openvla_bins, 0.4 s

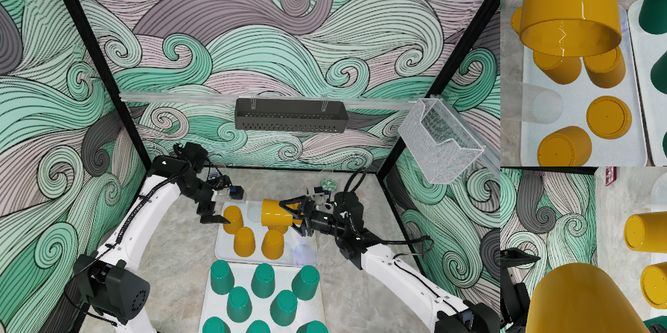R 107 138 717, -85 -16 50, 27 68 68, 75. L -61 121 702, 63 47 62, -15 86 -49, 92. Camera 852, 1 -69 -72

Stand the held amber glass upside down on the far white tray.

139 137 131 133 149 98 96 83 110 127 120 115 91 255
